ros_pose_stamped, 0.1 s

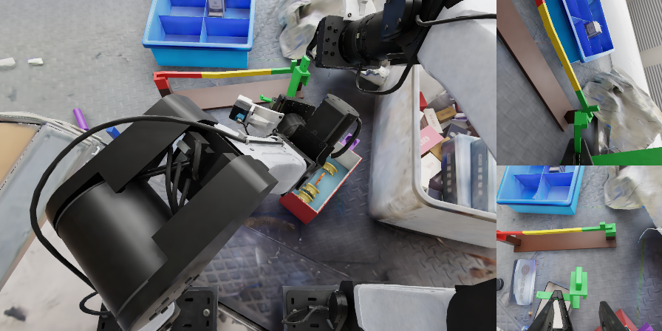R 416 -125 310, 59 29 -75, 14 -96 -25, 40. L 399 -56 189, 89 21 -40, 45 -37 81, 4. Camera 56 4 659, 39 0 -92, -1 -100 0
right_pose: {position: {x: 0.4157, y: -0.1255, z: 0.3103}, orientation: {x: -0.936, y: -0.027, z: -0.321, w: 0.144}}
right_gripper: {position: 0.0395}
left_pose: {position: {x: 0.3989, y: -0.0564, z: 0.1892}, orientation: {x: 0.661, y: 0.511, z: 0.499, w: 0.229}}
left_gripper: {position: 0.0037}

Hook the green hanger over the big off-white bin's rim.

right_pose: {position: {x: 0.4157, y: -0.1254, z: 0.3103}, orientation: {x: -0.936, y: -0.028, z: -0.322, w: 0.143}}
right_gripper: {position: 0.0397}
left_pose: {position: {x: 0.4006, y: -0.0604, z: 0.2005}, orientation: {x: 0.648, y: 0.511, z: 0.512, w: 0.240}}
left_gripper: {position: 0.0000}
